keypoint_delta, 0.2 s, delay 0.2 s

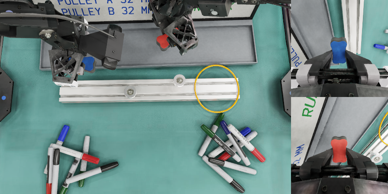R 62 601 282, 1 100 -1, 53 -1 -85, 30. L -166 567 200, 0 100 0, -12 0 -99, 28. Camera 681, -1 98 20, 100 1 0

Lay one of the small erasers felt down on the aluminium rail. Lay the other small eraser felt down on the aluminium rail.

R500500500516500475484500525 L468531451499500527488500471
